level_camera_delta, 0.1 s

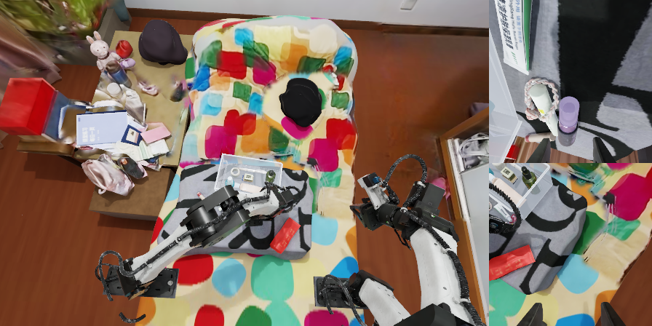R 361 752 201, -30 82 48, 89 6 46, 45. L 9 963 223, -41 90 14, 6 18 -98, 34. Camera 1016, 1 91 41, 100 -1 0

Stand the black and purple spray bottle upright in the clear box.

R518498494504501494501 L487501496498503509499
